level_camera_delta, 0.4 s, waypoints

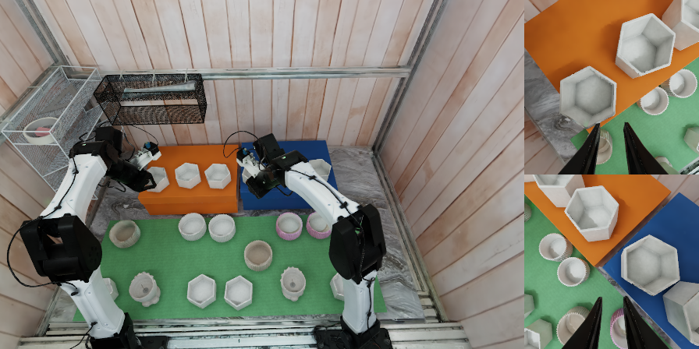R -34 707 539, -41 84 36, 68 2 73, 30. L -376 701 551, 26 91 34, 83 -2 -56, 29. Camera 885, -1 77 64, 100 1 0

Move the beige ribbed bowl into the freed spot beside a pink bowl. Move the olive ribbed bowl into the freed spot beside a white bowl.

R505558343504490502501 L438567402503503498501
